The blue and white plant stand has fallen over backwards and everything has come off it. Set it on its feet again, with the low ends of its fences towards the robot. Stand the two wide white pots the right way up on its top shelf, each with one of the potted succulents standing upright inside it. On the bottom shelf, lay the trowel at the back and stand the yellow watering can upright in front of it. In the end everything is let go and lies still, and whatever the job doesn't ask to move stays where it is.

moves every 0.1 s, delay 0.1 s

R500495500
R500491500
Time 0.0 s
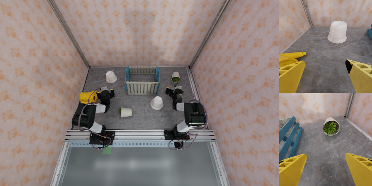C560 R576729392512543590598511482094 L416728387471542586596506529093

R499477500
R498462501501499500500
R493452500500496499500
R487453497498493498500
R479470486492488496500
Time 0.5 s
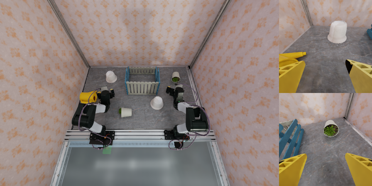C560 R576721391512544589598510482094 L416728387471542586596506529093

R472485477486484495500
R466492470484480494500
R464493467483479494500
R462491465484478494500
R461491465485477494500
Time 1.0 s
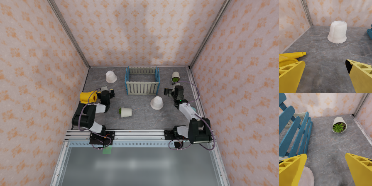C560 R566716383498557582600505499094 L416728387471542586596506529093

R472492473489483495500
R472493473489483495500
R470493471489483495500
R473489477492485497500
R473489475492485496500
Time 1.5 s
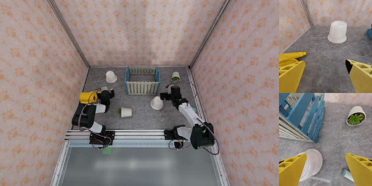C560 R554717373485571569598501520094 L416728387471542586596506529093

R475491475491486496500
R477491477492487496500
R481494479492489496500
R485498480492490496500
R486500481492491496500
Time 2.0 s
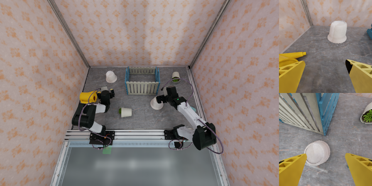C560 R545717365479579557594501533094 L416728387471542586596506529093

R488501484493492496500
R489500488494493496500
R492499490495494496500
R493497492496495497500
R494497492497495497500
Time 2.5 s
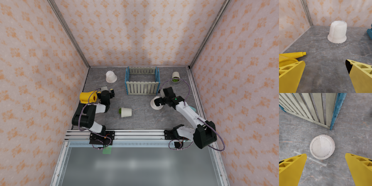C560 R541720360478585548591501540094 L416728387471542586596506529093

R494497492497495497500
R494497493497495497500
R496496495498496497500
R497494498499497498500
R498493499
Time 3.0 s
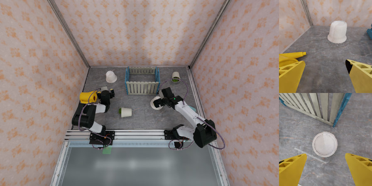C560 R540721357478587544590501543094 L416728387471542586596506529093

R498492499
R498492500
R498492500
R498494500
R499497499
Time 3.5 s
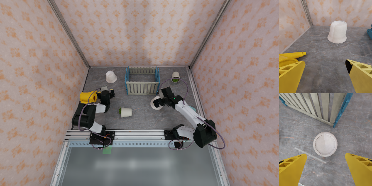C560 R539720357478587544590500544094 L416728387471542586596506529093

R500500498
hold
hold
hold
hold
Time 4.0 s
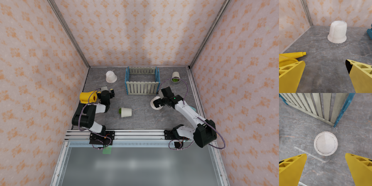C560 R539720357478588543589500545094 L416728387471542586596506529093

R499502503
R498505504
R495513509
R493518512
R493516512
R495516511503501502500
R496516510503501501500
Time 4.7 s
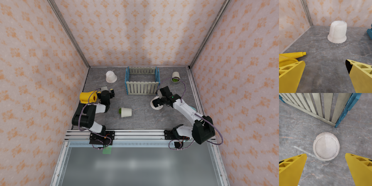C560 R538723359479589541589500546094 L416728387471542586596506529093

R497518509
R497518508
R498515507
R498514506
R498514506
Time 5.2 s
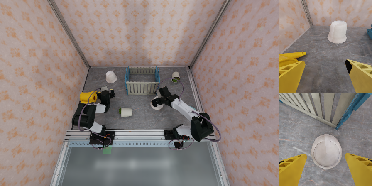C560 R537727361478588542589500546094 L416728387471542586596506529093

R499515506
R500514504
R501512503
R501509502
R501509501
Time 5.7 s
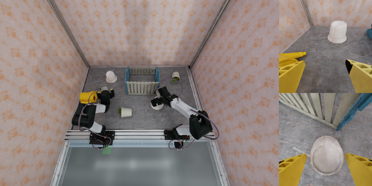C560 R536729363478588542589500546094 L416728387471542586596506529093

R502509500
R502509500
R502507500
R501503502
R501501502
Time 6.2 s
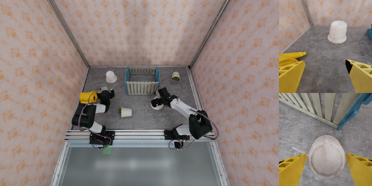C560 R536731363478588543589500546094 L416728387471542586596506529093

hold
hold
hold
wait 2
R500500499500500501493
R500500499500500501493
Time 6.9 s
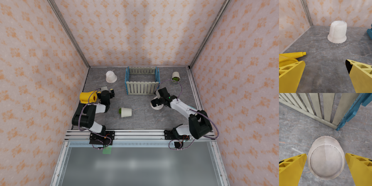C560 R536731363478587544589499546092 L416728387471542586596506529093

R500500500500500501486
R500498501500500501486
R500498501500500501486
R499498501500500501493
R499498500500500501493
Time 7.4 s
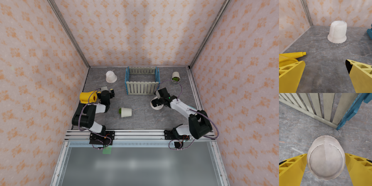C560 R536732363479588543589499546086 L416728387471542586596506529093

R499498500500500501493
R499498501
R499498500
R499498500
R499498501
R499498501
R499498501
R499498501
R499498501
R500498501
R500498501
hold
R499498501
R499491501
R500483501
R511471498498501499490
R523463493496503498490
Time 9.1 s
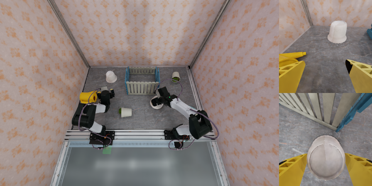C560 R536729364478587544589499545086 L416728387471542586596506529093

R537469492495505498490
R544481491493506497490
R543496489491504496490
R540503496492503497490
R536502505495502498490
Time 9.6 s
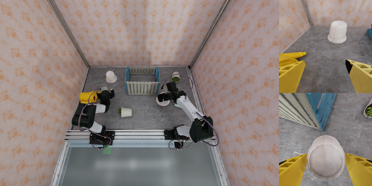C560 R550718366484588545595501532086 L416728387471542586596506529093

R533501513498502499490
R531505518498502499490
R530510521499502499490
R529511524500502499490
R528510526502502499490
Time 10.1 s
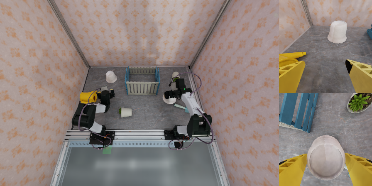C560 R566718372490589543598501521086 L416728387471542586596506529093

R525508526504501499490
R522507524504501499490
R518507521504500499490
R514506519503499499490
R511505516503498499490
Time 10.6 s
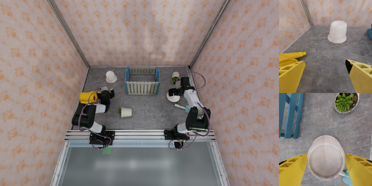C560 R576722379493589545599501513086 L416728387471542586596506529093

R509505513503498499490
R508505511502498499490
R507505510
R507506510502498499490
R507506510
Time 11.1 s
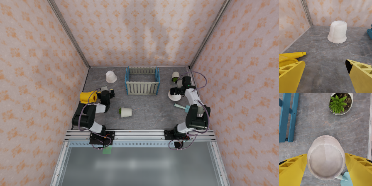C560 R580723382495589546599500511086 L416728387471542586596506529093

R507505509502498499490
R504505507
R502504506
R500503506501497500490
R500503505501497500490
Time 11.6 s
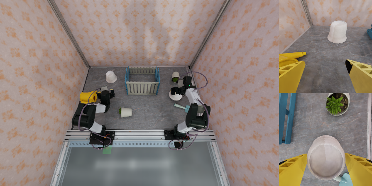C560 R582724383495588547600500509086 L416728387471542586596506529093

R500503505501497500490
R501504505501497499490
R500503504
R500502503
hold
hold
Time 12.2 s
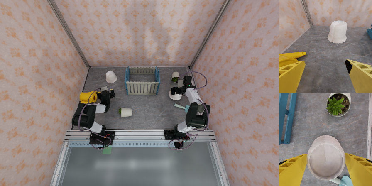C560 R582724384495588548599499512086 L416728387471542586596506529093

hold
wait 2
R500504499
R500507498
R500511498
R500515497
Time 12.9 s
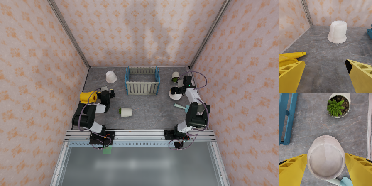C560 R582724385495587549599499512086 L416728387471542586596506529093

R500519494
R499521493497500501490
R499517493497500501490
R499516494
R499516494
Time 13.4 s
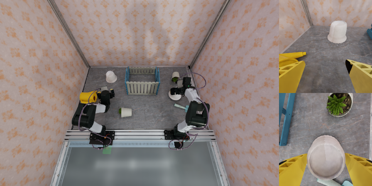C560 R582728385495587549599499512086 L416728387471542586596506529093

R499517493
R500515492
R500512492
R499510493
R499509493
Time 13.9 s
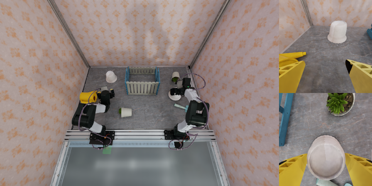C560 R582730386495587549599499512086 L416728387471542586596506529093

R499510492497500500490
R499508493
R499505495
R499502498
R500502498
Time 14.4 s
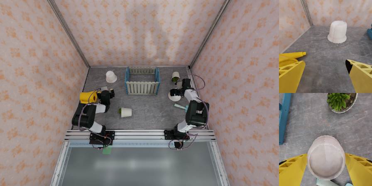C560 R582732384494588548599500512086 L416728387471542586596506529093

R500502498
R500502498
R500502498
R500502498
R500502498
R500502498
R500502498
R501502498
R501502498499501500514 L500500500500500500460
R500502498499501500508 L500500500500500500460
R500502498499500500507 L500500500500500500466
R501498501 L500500500500500500486
R501496502 L500500500500500500492
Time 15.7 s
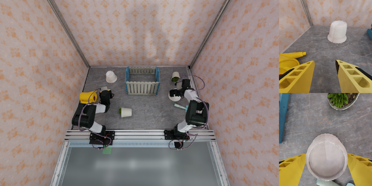C560 R582733383494588546599500512093 L416728387471542586596506529045

R501496502
R501496502
R500496502
R500492501 L503497504
R501489499 L506495509498501500500
R502479496 L512487520496502500500
R501469493 L518479529494503499500
R503458490 L524474532492504499500
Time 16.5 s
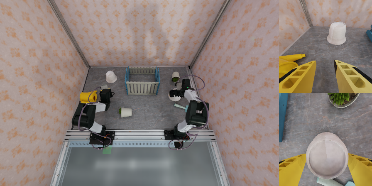C560 R582733382494589544599501512093 L417725391472542586596506528041

R503451487504500499500 L525478528489504499500
R502448486503500500500 L524483523485504500500
R499449485 L524485520483505500500
R493451492 L523484517483505499500
R487452497500499502500 L523482515483506499500
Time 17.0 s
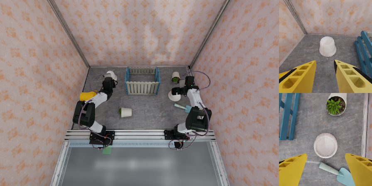C560 R583717379495588547599500511093 L427709405477547585597507522041

R481454507 L523483512483506498500
R474456513500499503500 L524483510483506498500
R470462519499501504500 L524484506484505498500
R469470521498503505500 L524484504484505497500
R468473523498505504500 L524485501484505497500
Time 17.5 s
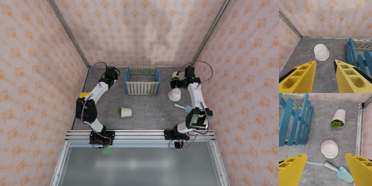C560 R575698387491586551599501516093 L436695414484556581599508514041

R467472524500506503500 L524485500485505497500
R468473524501507503500 L524489497485504497500
R470476522501507502500 L524493494486504496500
R478483517500507502500 L519499493487503497500
R477488517500508501500 L520501491487503497500
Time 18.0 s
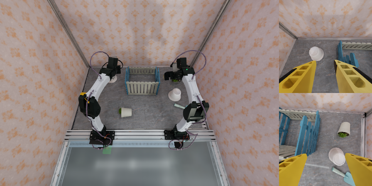C560 R561687398489584553599504514093 L445684418491564576600505507041

R474491518500508501500 L523501492487503497500
R476492516501507500500 L521501493489503497500
R472497517500507500500 L525505491487503497500
R474500515500508499500 L525509489486502497500
R478500514500508499500 L523510490487502498500
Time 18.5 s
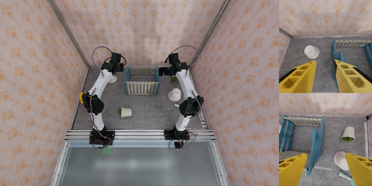C560 R550685405491584554599504510093 L453680418497571571600502502041

R481505511499508498500 L521517487487501499500
R487506509499508498500 L518520486486501500500
R488506509499507498500 L516518488487500500500
R489507507499506498500 L515517489489500500500
R491505506500506498500 L511516489490500500500
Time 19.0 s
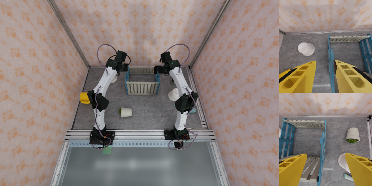C560 R542687410495585553600502506093 L461683417500578563600501499041

R493504504500505498500 L509514489491500500500
R493503504500505498500 L508512491492500500500
R493503505500504498500 L508513491492500500500
R493504505500504498500 L509514491492500500500
R494505504500504498500 L509514491492500500500
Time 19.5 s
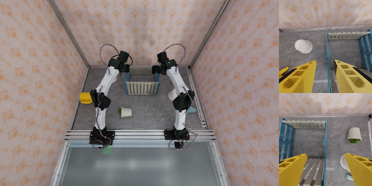C560 R539689411498585553600500503093 L464685415500581558600501498041

R496503502500504499500 L506512492493499500500
R498501502500503499500 L504510493494499500500
R499499501500503499500 L502508494495499500500
R499499502 L502507494496499500500
L502507495496499500500
